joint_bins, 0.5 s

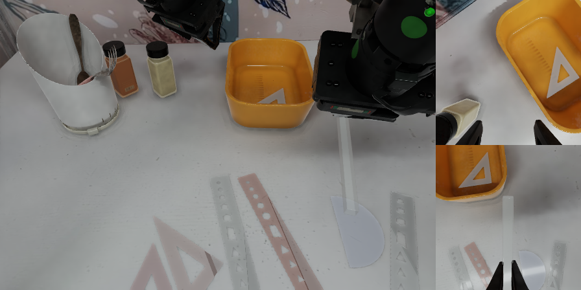R joints 46 83 68 -55 24 54, 270 -123 151, 49 -5 -87, -20 -98 -5, 10. L joints -27 125 116 -50 2 9, 483 53 141, 43 -26 -87, -59 -80 -5, 51. Camera 8 18 360, 70 2 -71, 0 -100 -3

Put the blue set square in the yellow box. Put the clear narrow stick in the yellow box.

128 128 128 128 128 128 0 156 116 108 135 139 133 179
